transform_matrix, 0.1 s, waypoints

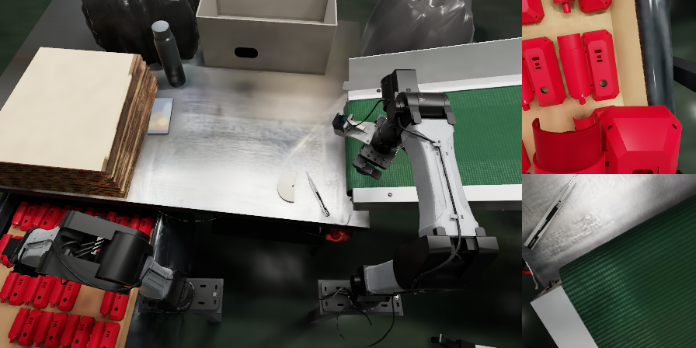R 295 -231 244, 24 0 -97, 84 -50 21, 94. L 64 439 39, 11 -10 -99, -25 -97 7, 69. Camera -106 30 889, 47 0 -88, 1 -100 1
right matrix: 0.484 0.841 0.243 0.295 0.867 -0.499 -0.001 -0.231 0.120 0.211 -0.970 0.244; gripper: 0.094
left matrix: 0.962 -0.246 0.114 0.064 -0.236 -0.967 -0.099 0.439 0.135 0.068 -0.988 0.039; gripper: 0.069

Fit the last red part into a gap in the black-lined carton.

right matrix: 0.486 0.840 0.242 0.295 0.866 -0.500 -0.004 -0.231 0.118 0.211 -0.970 0.244; gripper: 0.095
left matrix: 0.970 -0.190 0.154 0.019 -0.185 -0.982 -0.048 0.493 0.160 0.018 -0.987 0.025; gripper: 0.056
